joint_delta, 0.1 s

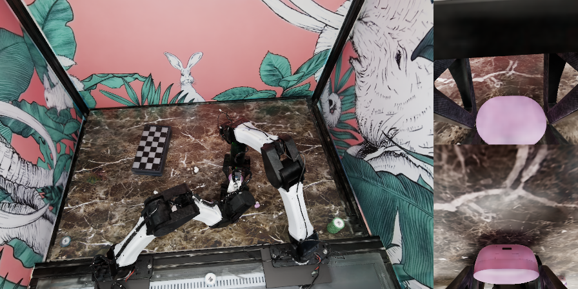R joints 25 127 97 -75 -11 37, 312 -116 32, -31 5 -95, -20 -98 1, 62. L joints -68 131 66 26 -49 -31, 290 -114 12, 88 -21 -42, -24 -97 -1, 61. Camera -166 -9 986, 56 -4 -83, -7 -100 -1

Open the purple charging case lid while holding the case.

R499502503498500499494 L500499503488498494489
